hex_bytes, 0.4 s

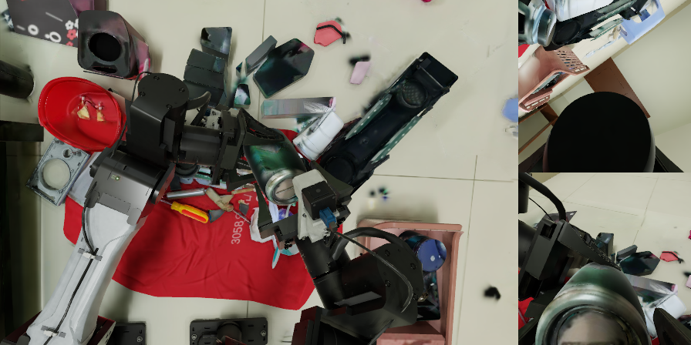R 79 412 -40, -32 50 80, 94 5 35, 91. L 57 450 -4, 97 22 -13, 24 -59 77, 70. Camera 693, 9 99 -7, 100 -9 0

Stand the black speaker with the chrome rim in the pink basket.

8547D57DC80080080000B7F68047FD7FB8048066F8
